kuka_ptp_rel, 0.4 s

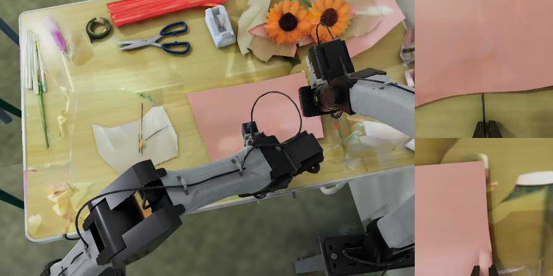R joints 11 97 51 -22 6 8, 348 -262 23, 36 -4 -93, 3 -100 5, 8. L joints -70 129 98 -56 -11 -73, 182 -91 14, 19 2 -98, 6 -100 -1, 6. Camera -25 22 852, 36 -3 -93, -13 -99 -2

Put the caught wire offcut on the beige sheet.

R: PTP_REL {A1 0.00, A2 -0.01, A3 0.00, A4 0.00, A5 0.12, A6 0.00}
R: GRIP(2.2)
L: PTP_REL {A1 -1.27, A2 -1.00, A3 -1.52, A4 0.64, A5 0.30, A6 -1.28}
L: GRIP(0.0)
